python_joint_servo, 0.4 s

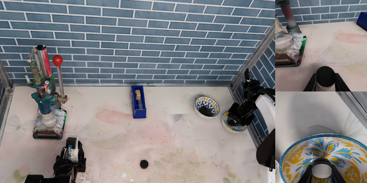R joints -15 146 135 -75 0 30, 490 -446 43, 9 -2 -100, -72 -69 -5, 33. L joints -5 108 20 70 4 1, 398 262 53, 94 -14 -31, -15 -99 0, 33. Camera 3 194 888, 61 -19 -77, -12 -98 14
right.servo_j([-0.268, 2.541, 2.364, -1.302, -0.007, 0.521])
right.gripper.move(0.033)
left.servo_j([-0.080, 1.878, 0.349, 1.218, 0.069, 0.020])
left.gripper.move(0.033)

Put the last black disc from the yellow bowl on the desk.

right.servo_j([-0.285, 2.328, 2.240, -1.342, -0.044, 0.226])
right.gripper.move(0.020)
left.servo_j([-0.461, 1.846, 0.423, 1.059, -0.146, -0.054])
left.gripper.move(0.020)
